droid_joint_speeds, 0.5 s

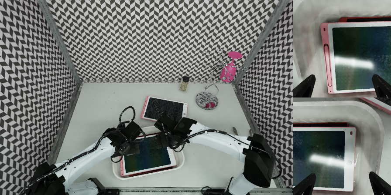R joints 54 97 74 -53 9 41, 231 -29 100, 26 10 -96, 21 -98 -5, 87. L joints -41 70 49 -58 -10 -50, 188 177 92, 23 0 -97, 16 -99 3, 88. Camera -120 75 882, 63 0 -77, 1 -100 0

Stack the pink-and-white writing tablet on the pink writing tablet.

[0.00, 0.03, -0.08, 0.11, -0.02, -0.01, 0.04, -0.01, 0.01, -0.11, 0.11, 0.00, -0.01, 0.03]
